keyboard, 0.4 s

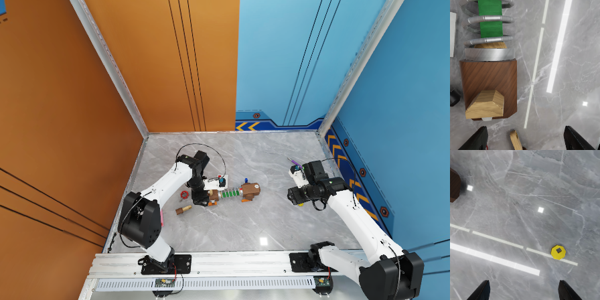R 299 759 354, -13 93 33, 95 3 30, 64. L -104 789 358, 20 97 -11, 15 -14 -98, 71. Camera 892, -1 78 63, 100 2 0

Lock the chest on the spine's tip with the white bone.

R> a1 L> d3 w6 i1 x1
